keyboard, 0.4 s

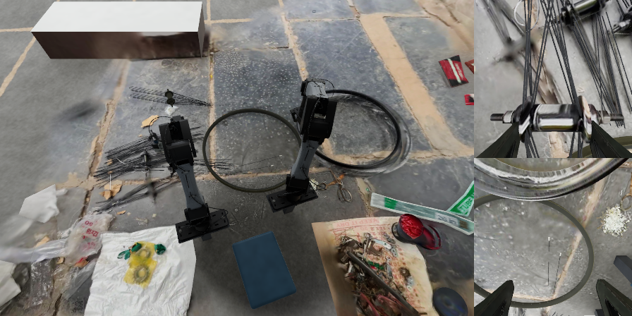R 302 904 758, 0 100 -2, 32 -2 -95, 92. L -299 1002 638, -38 93 -4, 9 8 99, 72. Camera 1143, 0 84 54, 100 0 0

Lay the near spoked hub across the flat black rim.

L> d40 w23 e8 x41
